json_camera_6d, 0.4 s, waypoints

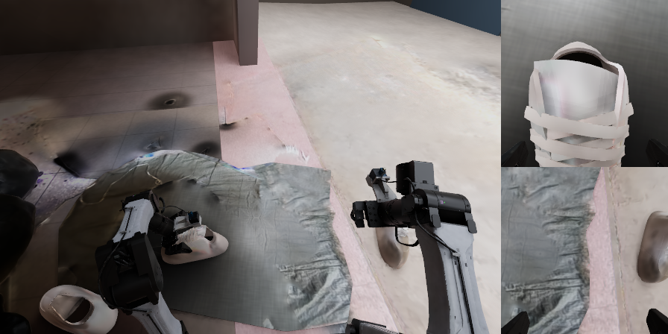R 341 137 626, 0 27 96, 100 -4 1, 95. L -223 258 795, 55 55 63, 16 67 -72, 95. Camera 856, 0 -69 -72
{"right": {"position": [0.341, 0.137, 0.626], "rotation": [-0.041, -0.963, 0.266, 0.999, -0.040, 0.009], "gripper": 0.095}, "left": {"position": [-0.223, 0.258, 0.795], "rotation": [0.822, -0.496, -0.280, 0.162, 0.674, -0.721], "gripper": 0.095}}

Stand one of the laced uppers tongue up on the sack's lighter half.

{"right": {"position": [0.341, 0.137, 0.626], "rotation": [-0.041, -0.963, 0.266, 0.999, -0.040, 0.009], "gripper": 0.095}, "left": {"position": [-0.217, 0.257, 0.804], "rotation": [0.830, -0.488, -0.270, 0.187, 0.700, -0.690], "gripper": 0.095}}
